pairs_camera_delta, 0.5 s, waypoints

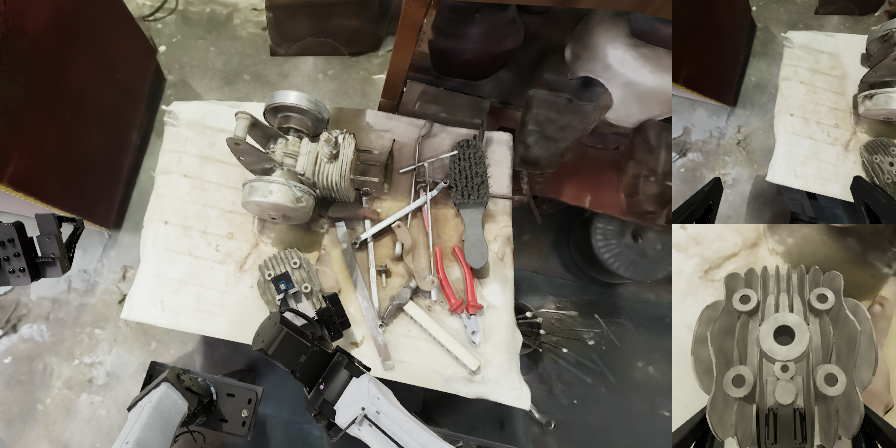R -65 154 714, -24 -28 93, 91 -41 12, 93. L -358 5 470, -2 -31 95, 100 -4 0, 95. Camera 751, 0 -29 -96

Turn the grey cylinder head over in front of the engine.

R: position x=+2 y=+4 z=+2 rotation rx=-1.2 ry=+0.6 rz=+0.1 grip=+2 | L: position x=+0 y=+2 z=+1 rotation rx=-0.3 ry=+0.0 rz=-0.3
